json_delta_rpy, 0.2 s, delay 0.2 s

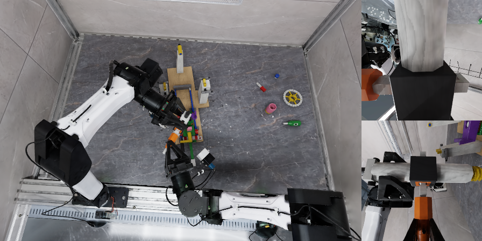R 160 50 221, 93 38 -1, -8 16 -98, 15. L 229 8 252, -43 -87 -24, 90 -40 -15, 28. Camera 23 20 829, 34 1 -94, 6 -100 1

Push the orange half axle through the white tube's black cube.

{"right": {"position": {"x": 3.5, "y": -1.9, "z": -0.3}, "rotation": {"roll": 0.0, "pitch": -0.1, "yaw": -0.1}, "grip": 0.00}, "left": {"position": {"x": 0.6, "y": 0.7, "z": 0.1}, "grip": 0.14}}
